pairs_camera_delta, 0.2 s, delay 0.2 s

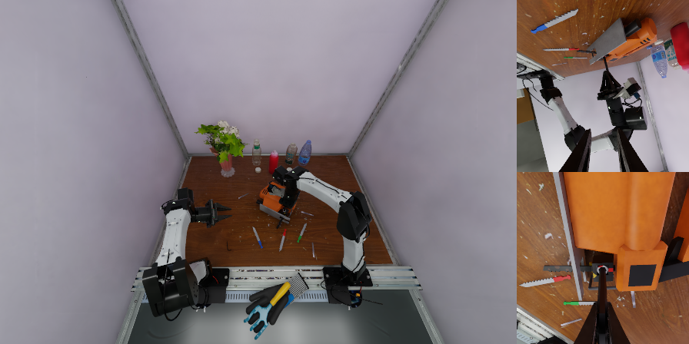R 146 169 867, 0 63 78, 52 -66 54, 9. L -128 175 739, 85 7 53, -19 -89 42, 26. Camera 895, 1 -63 -78

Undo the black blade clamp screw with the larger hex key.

R: position x=-4 y=-3 z=+4 rotation rx=+0.5 ry=-28.6 rz=-34.7 grip=-9 | L: position x=+0 y=+0 z=+0 grip=+1
